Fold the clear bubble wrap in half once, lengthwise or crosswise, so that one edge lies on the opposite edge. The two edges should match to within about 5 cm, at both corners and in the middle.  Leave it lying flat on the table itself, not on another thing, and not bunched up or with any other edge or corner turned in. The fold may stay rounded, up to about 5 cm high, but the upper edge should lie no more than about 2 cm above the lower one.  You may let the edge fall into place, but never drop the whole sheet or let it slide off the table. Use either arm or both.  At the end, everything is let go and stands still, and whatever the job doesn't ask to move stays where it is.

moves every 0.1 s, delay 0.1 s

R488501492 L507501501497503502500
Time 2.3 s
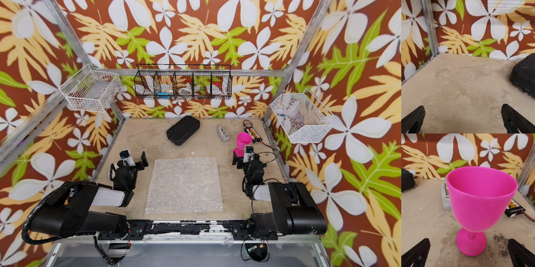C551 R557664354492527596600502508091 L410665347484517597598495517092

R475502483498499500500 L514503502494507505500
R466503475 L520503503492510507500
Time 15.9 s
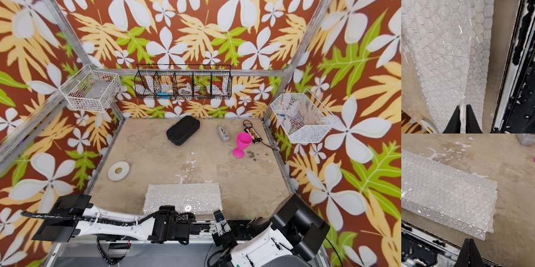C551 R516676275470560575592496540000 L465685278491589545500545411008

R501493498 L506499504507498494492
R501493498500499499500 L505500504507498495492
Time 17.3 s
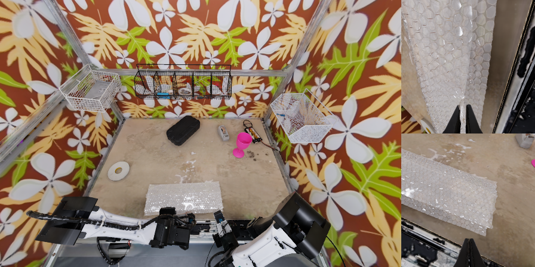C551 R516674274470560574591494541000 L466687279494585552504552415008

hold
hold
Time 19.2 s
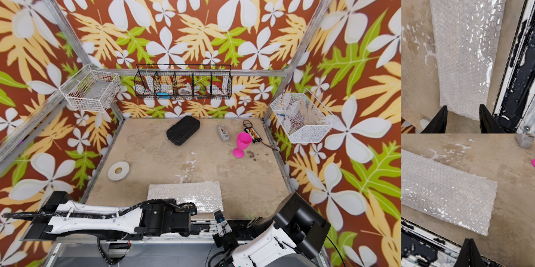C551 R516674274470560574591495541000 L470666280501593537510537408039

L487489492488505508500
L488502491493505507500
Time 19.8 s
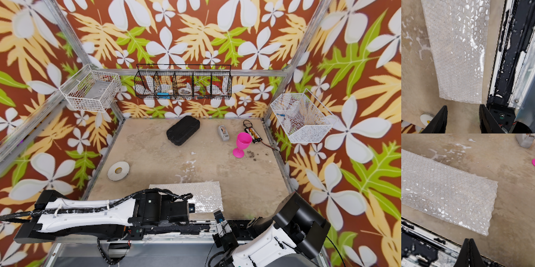C551 R516674274470560574591495541000 L467661279496597526504526403039

hold
hold
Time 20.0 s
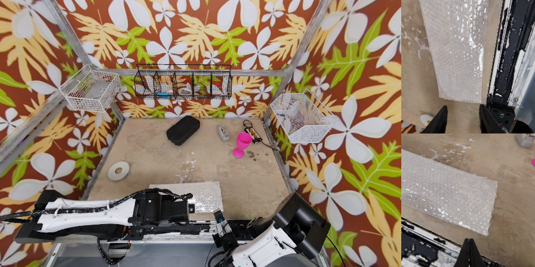C551 R516674274470560574591495541000 L467661279496597525504525403039

hold
hold
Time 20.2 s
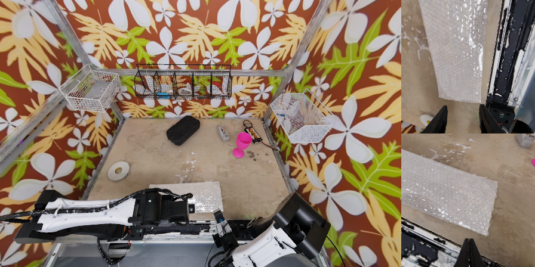C551 R516674274470560574591495541000 L467661279496597525504525403039

hold
hold
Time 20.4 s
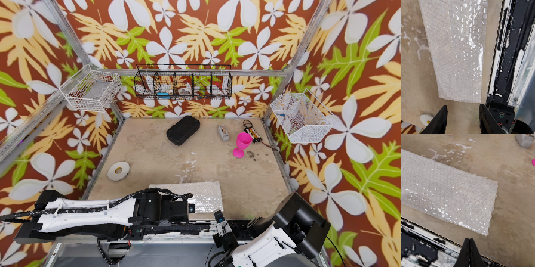C551 R516674274470560574591495541000 L467661279496597525504525403039

hold
hold
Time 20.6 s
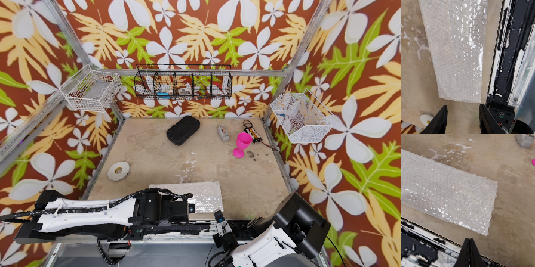C551 R516674274470560574591495541000 L467661279496597525504525403039

hold
hold
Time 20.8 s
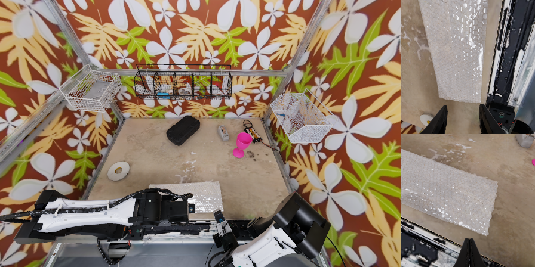C551 R516674274470560574591495541000 L467661279496597525504525403039

hold
hold
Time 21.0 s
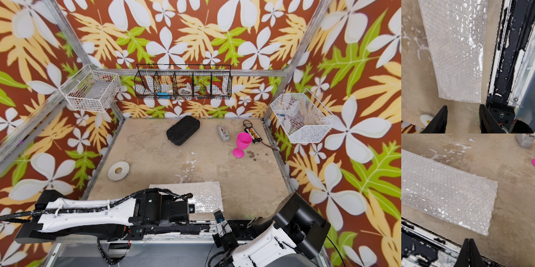C551 R516674274470560574591495541000 L467661279496597524503525403039

hold
hold
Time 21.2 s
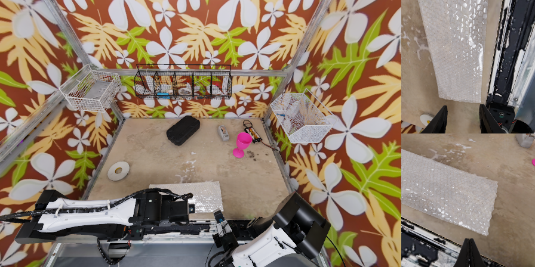C551 R516674274470560574591495541000 L467661279496597524503525403039

done
